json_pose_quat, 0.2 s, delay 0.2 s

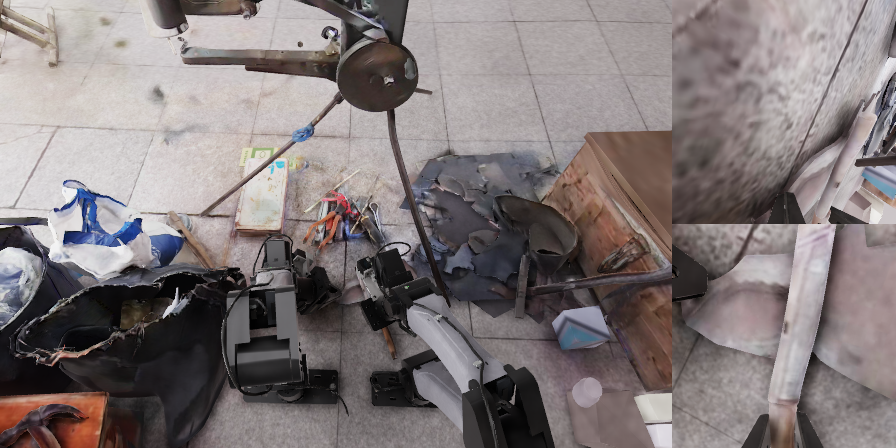R 163 -48 29, 23 19 -95, 50 -87 -6, 17. L 211 45 16, 24 -70 -67, 36 -58 73, 0. Camera -154 39 933, 52 1 -86, 3 -100 0
{"right": {"position": [0.163, -0.048, 0.029], "rotation": [0.066, -0.956, -0.251, -0.136], "gripper": 0.017}, "left": {"position": [0.211, 0.045, 0.016], "rotation": [0.404, 0.887, 0.221, 0.036], "gripper": 0.000}}

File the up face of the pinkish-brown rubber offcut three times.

{"right": {"position": [0.159, -0.004, 0.031], "rotation": [0.061, -0.962, -0.228, -0.137], "gripper": 0.000}, "left": {"position": [0.190, 0.052, -0.004], "rotation": [0.364, 0.900, 0.240, 0.009]}}
